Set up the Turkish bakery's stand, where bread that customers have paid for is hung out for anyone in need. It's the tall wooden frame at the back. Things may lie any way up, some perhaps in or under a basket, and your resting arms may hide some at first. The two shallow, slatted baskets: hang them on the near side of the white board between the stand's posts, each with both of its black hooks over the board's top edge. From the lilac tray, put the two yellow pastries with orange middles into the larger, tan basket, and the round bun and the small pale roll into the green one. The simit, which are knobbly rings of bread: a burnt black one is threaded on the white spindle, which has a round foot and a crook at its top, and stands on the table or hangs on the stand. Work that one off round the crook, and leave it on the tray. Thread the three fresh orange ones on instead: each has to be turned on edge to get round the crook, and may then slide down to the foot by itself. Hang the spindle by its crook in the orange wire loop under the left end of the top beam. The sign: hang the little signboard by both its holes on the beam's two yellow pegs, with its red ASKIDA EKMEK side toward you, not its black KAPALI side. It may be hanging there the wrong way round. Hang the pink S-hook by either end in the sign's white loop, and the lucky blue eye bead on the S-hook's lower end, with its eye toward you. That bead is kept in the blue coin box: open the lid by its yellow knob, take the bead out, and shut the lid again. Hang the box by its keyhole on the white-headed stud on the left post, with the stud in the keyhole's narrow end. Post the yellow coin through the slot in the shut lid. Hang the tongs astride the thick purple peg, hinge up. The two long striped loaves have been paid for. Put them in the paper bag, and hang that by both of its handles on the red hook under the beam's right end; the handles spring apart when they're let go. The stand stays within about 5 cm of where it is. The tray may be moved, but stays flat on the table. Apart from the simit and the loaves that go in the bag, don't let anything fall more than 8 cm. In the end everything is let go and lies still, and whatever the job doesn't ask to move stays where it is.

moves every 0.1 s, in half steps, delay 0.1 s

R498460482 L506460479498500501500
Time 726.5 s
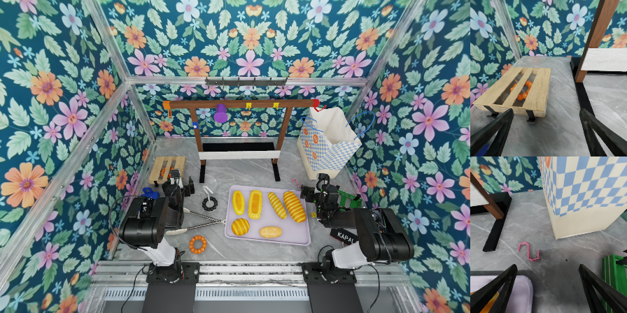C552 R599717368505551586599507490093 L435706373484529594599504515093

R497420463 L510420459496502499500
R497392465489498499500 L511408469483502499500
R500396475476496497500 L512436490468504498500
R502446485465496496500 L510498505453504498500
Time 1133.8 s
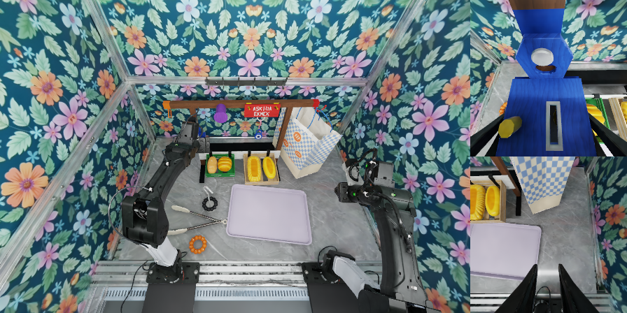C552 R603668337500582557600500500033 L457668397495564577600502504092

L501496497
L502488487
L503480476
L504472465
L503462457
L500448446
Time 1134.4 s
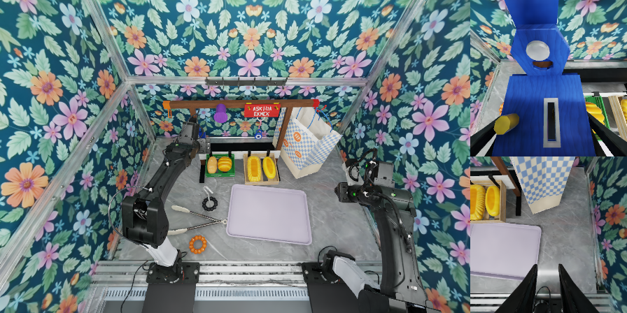C552 R603668337500582557600500500033 L457668396496565576600502503092

L498442440
L497434425
L498430415
L497446432
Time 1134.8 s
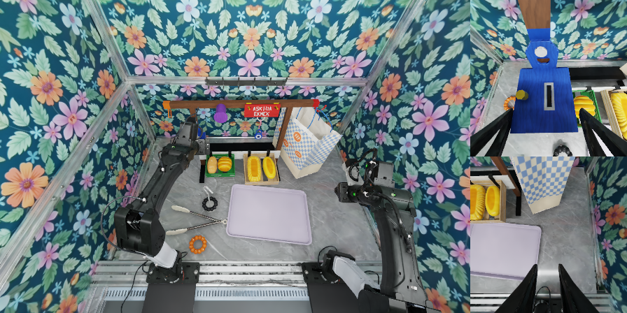C552 R603668337500582557600500500033 L458661389496564577600502503092

L494460456
L486494454492508502500
L477522440485520507500
L481520441487522506500
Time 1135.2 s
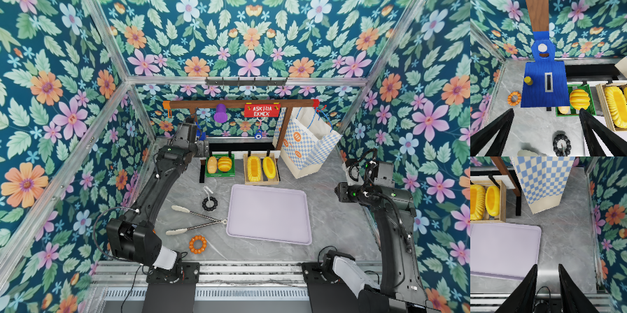C552 R603668337500582557600500500033 L458658382497565576600503501092

L483530432486530509460
L490534430484538509460
L495534439485532507460
L494534435483536507481
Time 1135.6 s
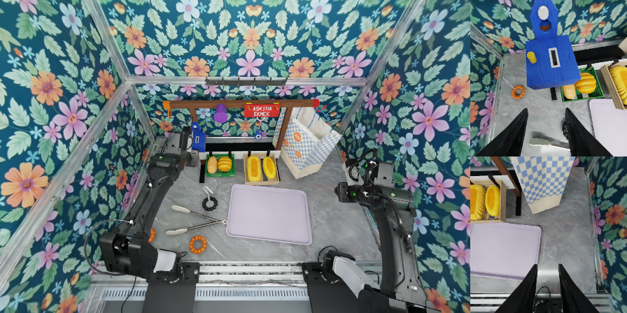C552 R603668337500582557600500500033 L453663374501571571599508490049

L497538430484542509490
L495534439485534507500
L497538430483538507500
L498540427484542509500
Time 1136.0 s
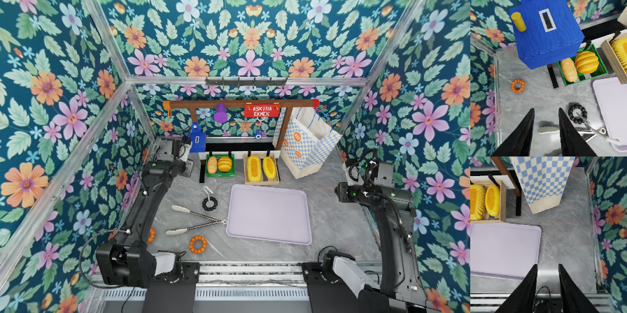C552 R603668337500582557600500500033 L451669366507576565596512475035

L499536435485536507500
L499538429483538507500
L497540425482542508500
L500536433483534505500
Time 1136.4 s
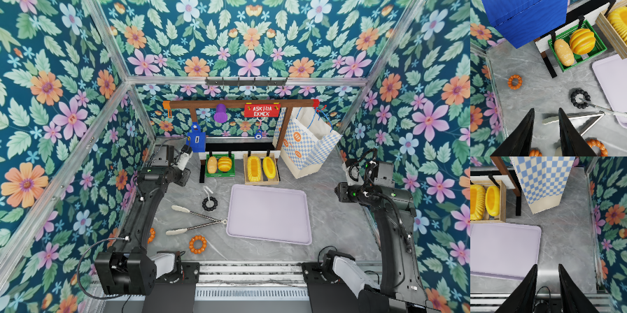C552 R603668337500582557600500500033 L448675359512581558590515460035

L500540427481538506500
L501544422481542506500
L499538431482534503500
L499542425480538504500
